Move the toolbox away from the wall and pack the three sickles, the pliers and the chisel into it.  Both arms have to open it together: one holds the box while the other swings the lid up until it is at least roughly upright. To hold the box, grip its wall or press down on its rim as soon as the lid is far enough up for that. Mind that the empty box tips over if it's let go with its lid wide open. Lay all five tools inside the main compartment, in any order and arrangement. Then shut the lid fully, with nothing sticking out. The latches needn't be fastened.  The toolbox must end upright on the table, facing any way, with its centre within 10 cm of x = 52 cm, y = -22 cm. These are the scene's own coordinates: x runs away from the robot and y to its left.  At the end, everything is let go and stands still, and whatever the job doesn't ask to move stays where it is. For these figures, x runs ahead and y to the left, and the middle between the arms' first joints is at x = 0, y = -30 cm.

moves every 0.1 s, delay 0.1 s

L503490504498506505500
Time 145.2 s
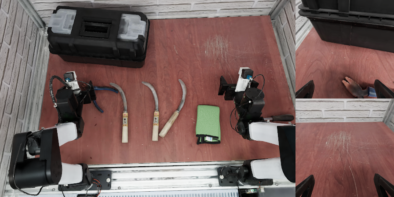C571 R590714341497534594600499503095 L433714340488543590599497514094

L505481508497512509500
L508471512495517513500
L510466513495520516500
L511472508492522517500
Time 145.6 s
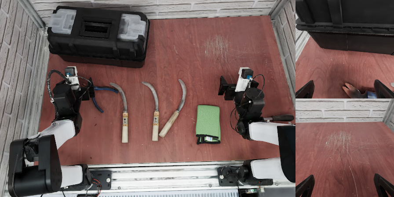C571 R590714341497534594600499503095 L434705344494542591600507503094

L512479503489523518500
L512481500488523518500
L512479499488523517500
L512476499489524517500
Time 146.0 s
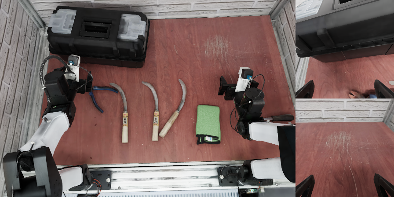C571 R590714341497534594600499503095 L436697346504548588596524483094

L511476499489524517500
L512476498489524517500
L512477498489524517500
L512481499489525516500
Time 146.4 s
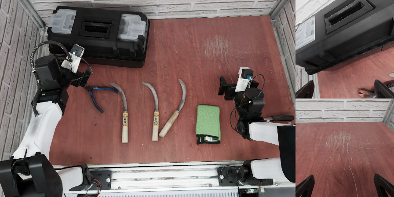C571 R590714341497534594600499503095 L437685348512554583584539463094

L513486501488525516500
L513492503486525515500
L514494504486525515500
L515498508486525515500
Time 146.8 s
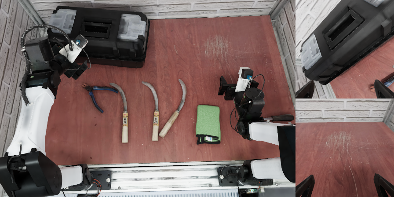C571 R590714341497534594600499503095 L437677352519563576567548444094

L516502510486525514500
L517509512486526514500
L517514512486526513500
L516518511486526513500
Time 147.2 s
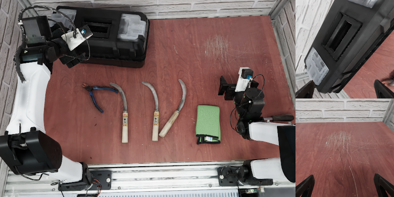C571 R590714341497534594600499503095 L438675359523572565545552427094

L516520510486526513500
L515522509486526512500
L514525507486525512500
L511522499487519509500
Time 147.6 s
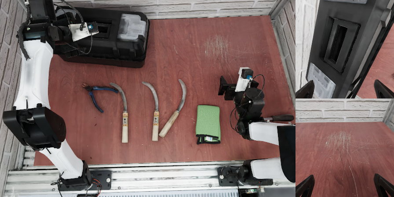C571 R590714341497534594600499503095 L439677367526580554521550416094

L510523495488517508500
L509521493489514507500
L508519497490513506500
L507520497490511505500
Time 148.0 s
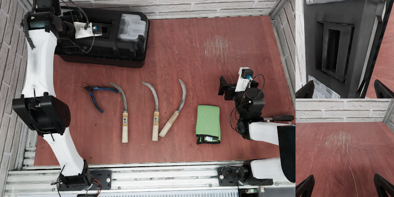C571 R590714341497534594600499503095 L439680369526585546505546411094

L506520495491509504500
L506520492491507503500
L506519493492506502500
L507517496493505502500
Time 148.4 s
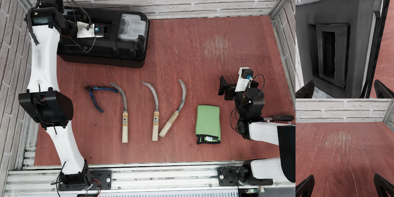C571 R590714341497534594600499503095 L439683370526587541498543410094

L506518497493505502500
L506516495494504501500
L505514493494503500500
L505512492494502500500
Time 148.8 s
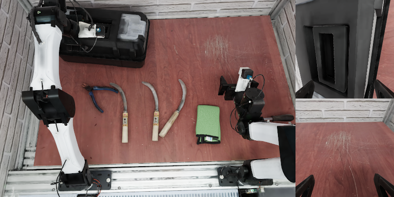C571 R590714341497534594600499503095 L439685372525588540495542410094

L505512492494502500500
L504512492494502500500
L505511492494502500500
L504511493495501499500
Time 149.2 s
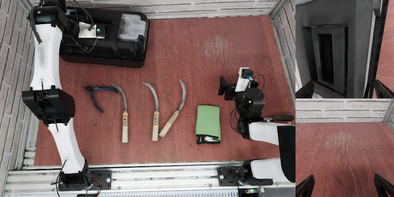C571 R590714341497534594600499503095 L440685371525589538494541409094

L503509496496501499500
L501505498
L501503499
hold
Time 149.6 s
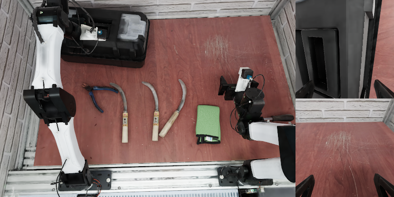C571 R590714341497534594600499503095 L440688369526591534494537407094

L501495501
L501495501
L501495501
L501495501
L501495501
L501495501
L500495501
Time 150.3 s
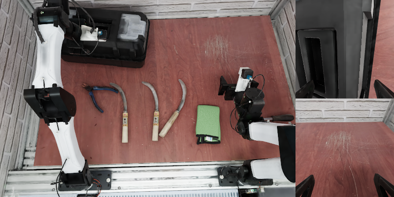C571 R590714341497534594600499503095 L441688369526590534494536407094

L500495501
L500496501
L499496501
L499497501
L499497501
L499498500
L499498500
L500506501500501497500
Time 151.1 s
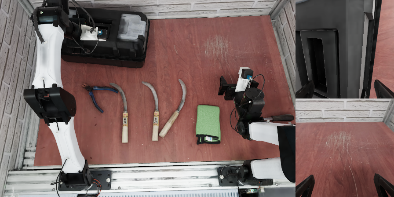C571 R590714341497534594600499503095 L441688370527590535494537408094

L502515502499502494500
L505522504499503493500
L505524505498502494500
L504521507500501496500
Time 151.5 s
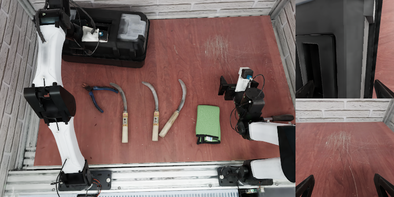C571 R590714341497534594600499503095 L442692371532589533493537407094

L504521508
L503521504
L502515503
L500514496497500498500
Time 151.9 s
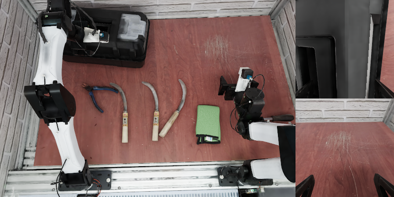C571 R590714341497534594600499503095 L443695372534588534493539408094

L499515491496501498500
L498516486495501497500
L497509483496501497500
L496502485497501498500
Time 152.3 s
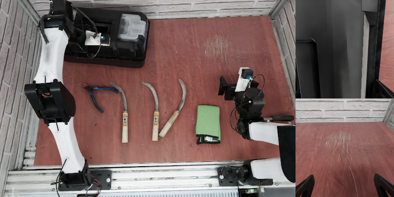C571 R590714341497534594600499503095 L444699371536587532493537407095

L495501482496501498500
L495502481495501498500
L495503478494501498500
L495503480494500498500
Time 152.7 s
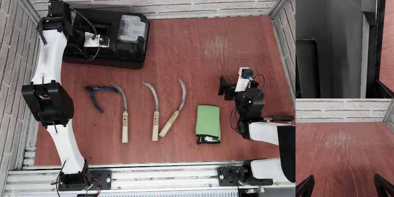C571 R589714341497534594600499503095 L443699369538587533493538408095

L496504479493500498500
L495504477492500498500
L495505475491500498500
L495505475491500499500
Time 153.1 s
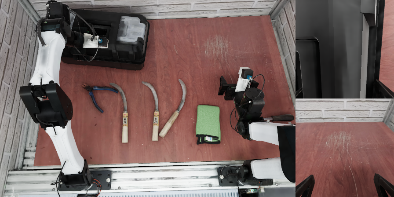C571 R589714341497534594600499503095 L443698368539586532493538408095

L496505477492500499500
L496506479492500500500
L496506480492500500500
L497506481492500500500
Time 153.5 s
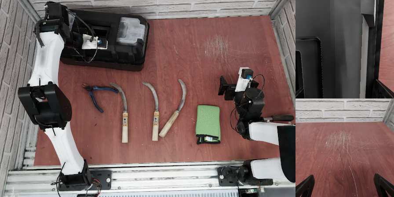C571 R589714341497534594600499503095 L443698367540586532493538408095

L497506481492500500500
L497506482492500500500
L497506484492500500500
L498507487493500500500
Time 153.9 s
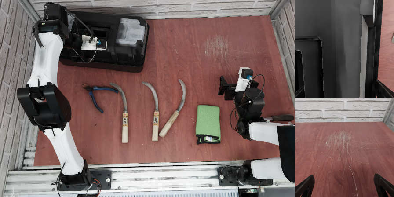C571 R589714341497534594600499503095 L442698365540586530493536407095

L499507490494499500500
L499507492495499501500
L500507493495499501500
L499507494496499501500
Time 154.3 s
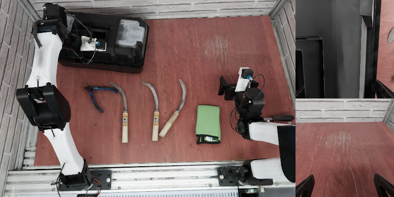C571 R589714341497534594600499503095 L442697364541587529493535406095

L500507494496499501500
L500507495496499501500
L500507495496500501500
L500507496497500501500
L500507496497499501500
L498502500497500501500
L496497504497500501500
L497498508
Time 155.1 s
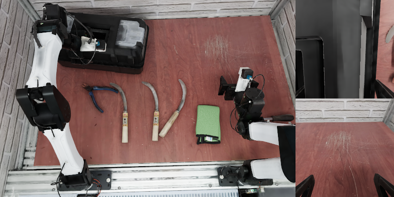C571 R589714341497534594600499503095 L442696361540588526493531405095

L498503515
L499507519503501500500
L499508520504501500500
L499508520505501500500
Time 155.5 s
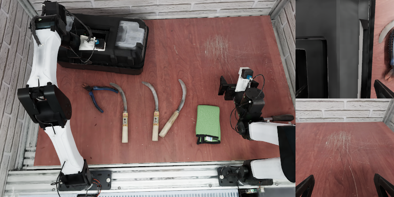C571 R589714341497534594600499503095 L442695361540589522493527404095

L499507520506501500500
L499506520506501500500
L499506520506501500500
L500506520506500500500
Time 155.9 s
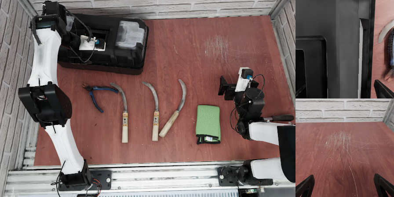C571 R589714341497534594600499503095 L442696361540589521492526404095

L499504519506500500500
L500501517507500500500
L500501516506500500460
L500500511505500500460
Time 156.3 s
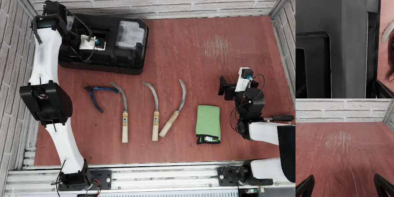C571 R589714341497534594600499503095 L441697363541588522492528404084

L501502509503500500460
L501503509503500500460
L501503509503500501460
L500503509503500501490
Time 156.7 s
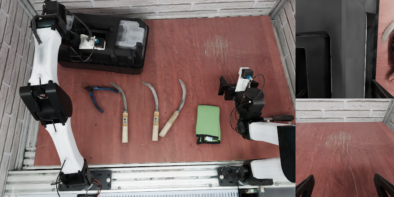C571 R589714341497534594600499503095 L441697363541588522492528404084

L500503509503500500490
L500503509503500500490
L501503509503500501490
L501503509503500501490
L500503509503500500490
L500503509503500500490
L500503509503500501490
R491500505497499507460 L500493505506500500490
R481499510495499514460 L500482502508500500490
R473497515493498520468 L501473497511500499490
R467495516492498524489 L503464492514501499490
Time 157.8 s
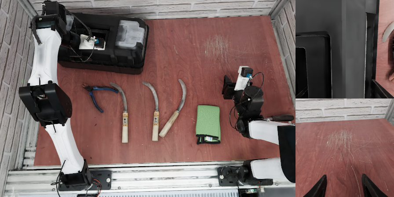C571 R586714343494537593600508503051 L441696363541588524492530405084

R467498514490498526494 L515464491515503498490
R467500511488498526500 L527465493516506498460
R466501510487498526500 L537470496514508497460
R465502510486498526500 L548473498513511497460
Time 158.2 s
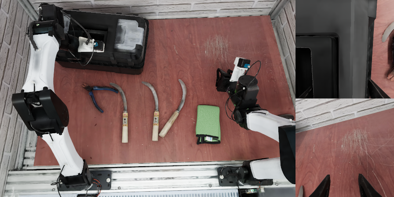C571 R575711348483541589595531504046 L442693360540586531494537407075

R464503510486498526500 L557474499513514496460
R464503510486498526500 L562474500514516495460
R464502510486498526500 L563475500514518495490
R463500510486498526500 L563476500514520494490
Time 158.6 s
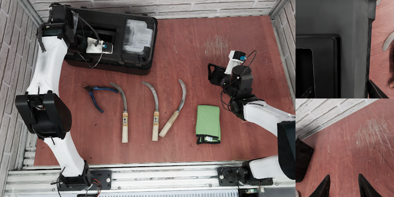C571 R564710352471546584585553500046 L452692360541585532488540409071

R463497510486498526500 L559479500514522494490
R463496510486498526500 L556481501513524493490
R464494508486498526500 L548488501512523493490
R467494507486498524500 L541494501511520494490
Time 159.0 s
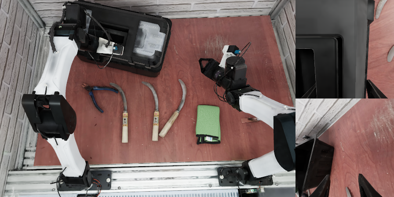C571 R554707356459547578569572493046 L461692360546583531479544413069

R474496503489498519500 L534496501510517494490
R477496503490498516500 L530496500509515494490
R480497502491498514500 L529496499508514495490
R480496503492498512500 L528496499507513495490
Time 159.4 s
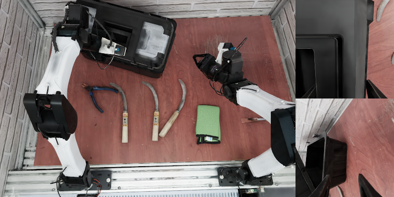C571 R547705357450547573556581486046 L463692361548582531476547415069

R483496502494498510500 L528496499507513495490
R485498502495499508500 L528496498507513496490
R486499503496499507500 L527496498507513496490
R486500505496499506500 L528497498507513496490
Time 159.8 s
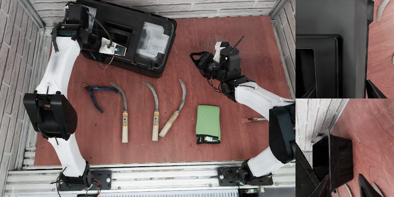C571 R543704358446546571549585482046 L463692361548582531476547415069

R487499506497498506500 L528497498507513495490
R488498505498498505500 L527497498507513496490
R490498503498498503500 L527496498507513496490
R492497502 L527497498506513496490
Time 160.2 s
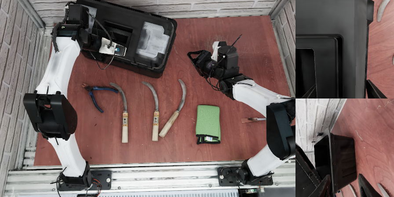C571 R541704359444546569546586479046 L463692361548582532476547415069

R493497501 L527497498506512496490
R494498501 L527497498506513496490
R495499500 L527497498506513496490
R495499500 L527496498506513496490
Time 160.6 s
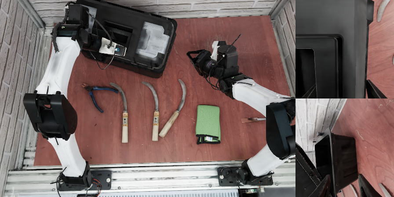C571 R541703359444546569545587479046 L463692361548582532476547415069

R495499500 L527496498506512496490
R497500500 L527497498506512496490
L527497498506513496490
L527497498506513496490
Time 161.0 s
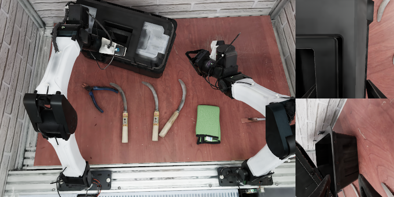C571 R540703359443546568545587480046 L463692361548582532476547415069

L527497498506512496490
L527496498506512496490
L527496498506512496490
R493501509500499500500 L527497498506513496490
R486503517500498500500 L527497498506513496490
R479505524501496500500 L527497498506512496490
R476508525500495500500 L527496498506512496490
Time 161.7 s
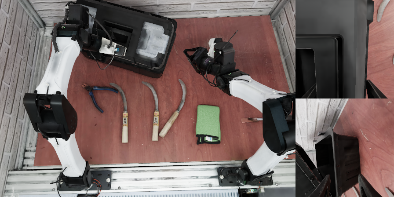C571 R536704364442545567545587481046 L463692361548582532476547415069

R476509524500494500500 L527497498506513496490
R478509521500494500500 L527497498506513496490
R483507515500495499500 L527497498506512496490
R486507511500496499500 L527497498506512496490
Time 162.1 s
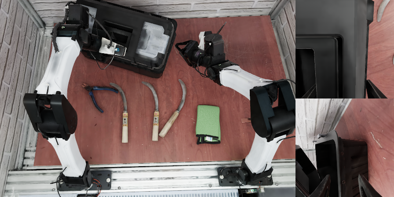C571 R529706372438545564545588483046 L463692361548582532476547415069

R488507509500496499500 L527496498506513496490
R489507508500496499500 L527497498506513496490
R491508506500497498500 L527497498506513496490
R494506503500497498500 L527497498506512496490
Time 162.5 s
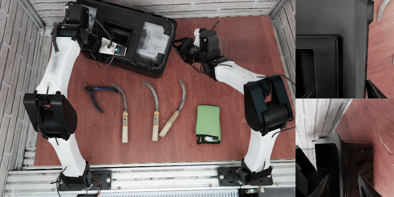C571 R525708375436545562545588484046 L463692361548582532476547415069

R494505502 L527496498506513496490
R494505503 L527497498506512496490
R493506504 L527497498506512496490
R493507504 L527496498506512496490
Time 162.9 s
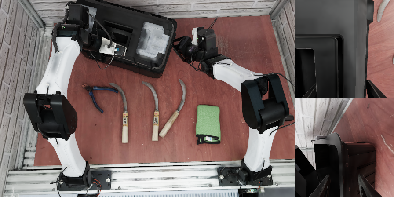C571 R524708376435545562546587484046 L463692361548582532476547415069

R495507503 L527497498506513496490
R498505502 L527497498506513496490
R499504501 L527497498506512496490
R500502501501500499460 L527496498506512496490
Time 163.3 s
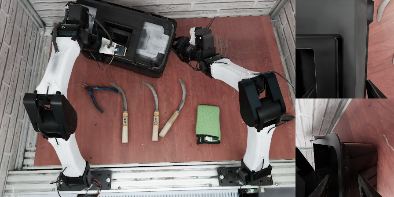C571 R523709377435545561546587484046 L463692361548582532476547415069

R500502501501500499460 L527496498506513496490
R500502501501500499475 L527496498506513496490
R499501500500500500483 L527497498506513496490
R499501500500501501483 L527497498506513496490
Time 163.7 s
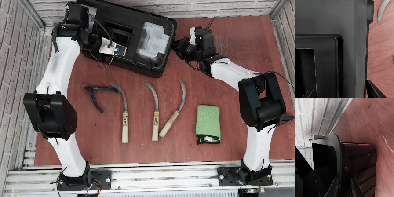C571 R523710377435546561548587485017 L463692361548582532476547415069

R499501500500501501483 L527497498506513496490
L527497498506512496490
R499502500 L527497498506512496490
R499501500 L527497498506513496490
R499501500 L527497498506513496490
L527497498506513496490
R499501500 L527497498506512496490
R499501500 L527497498506512496490
R499502500 L527497498506512496490
R499504500 L515496497511509494490
R499506500 L503495496517505492490
R499509500 L497495494523503490490
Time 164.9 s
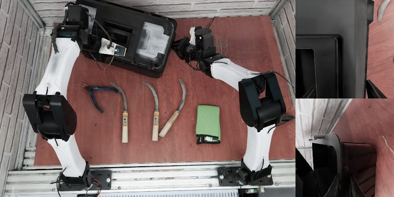C571 R523710377435546561548587486017 L463692360550579536477552418069

R499511500 L492495494525502489490
R499511500 L495495494526502489490
R499511500 L495496493527502489490
R499511500 L495497493527502489490
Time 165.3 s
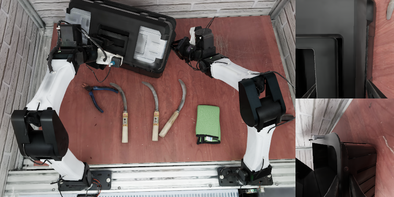C571 R523710377435546561548587486017 L461693357557563553482573434069

R499511500 L495498492527502490490
R499511500 L495500492526501490490
R499511500 L496500492526500490490
R499511499 L496501491526500490490
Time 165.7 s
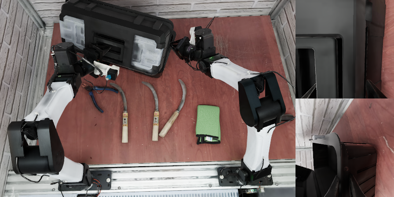C571 R523710378435545562547587486017 L460696355563540566489589456069

R499511499 L496502491525499490490
R499511498 L498500494518499493490
R499511497 L498500494516499494490
R500511496 L498499495515499494490
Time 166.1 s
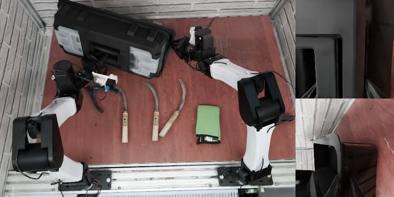C571 R523710378436543563546588486017 L459698354565521573496597476069

R500511495 L498501493516499494490
R500511495497499499490 L499501493516499494490
R500511495497499498490 L499501492515499494490
R499511495497499498490 L498501492515499494490
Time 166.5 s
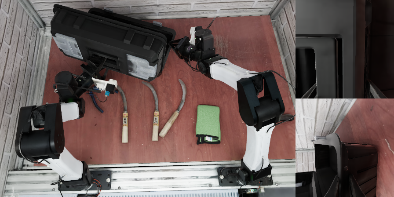C571 R523710379436543564545588487017 L459700353566505575501600493069

R500511495497498498490 L499499494512499495490
R500511495497499498490 L499497496508499497490
R499511495497499498490 L500495497504499498490
R499511495497498498490 L500496498
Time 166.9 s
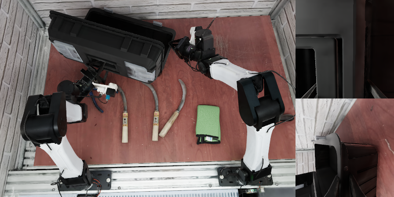C571 R523710379436542564545588487017 L458702352566495575505600502069

R500511495497499498490 L500496498
R500511495497499498490 L500496498
R500511495497498498490 L500496498
R500511495497499498490 L500496499
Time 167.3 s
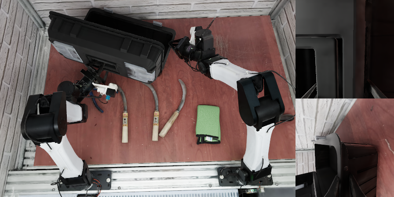C571 R522710379436542564545588487017 L458702352566495575505600502069

R500511494497499498490 L500496499
R500511494496499498490 L500496500
R500511494496499498490 L500496500
R500511494496499498490 L500496500
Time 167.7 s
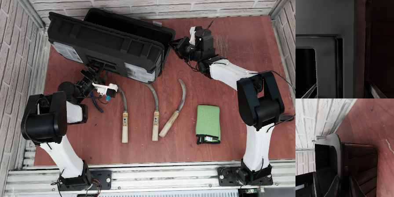C571 R522710379435542564545588487016 L458702352565495575505600502068

R500511495496499498490 L500496500
R500511494496499498490 L500496500
R500511494496499498490 L500496500
R500511494496499498490 L500496500
R500511495496499498490 L500496500
R500511494496499498490 L500496500
R500511494496499498490 L500496500
R500511494496499498490 L501496500
R500511494496499498490 L501496500
R500511494496499498490 L500496500
